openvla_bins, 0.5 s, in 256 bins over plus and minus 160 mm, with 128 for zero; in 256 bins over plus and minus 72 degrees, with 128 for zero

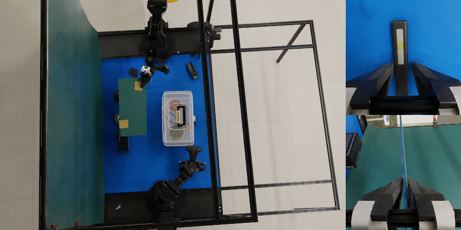R -170 -161 2409, -26 92 -29, -1 -30 -95, 2. L 112 302 2539, 1 8 100, 100 6 -1, 25. Camera 2556, 0 -22 -98

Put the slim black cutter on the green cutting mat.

80 141 174 128 129 127 0 129 127 126 128 128 128 0
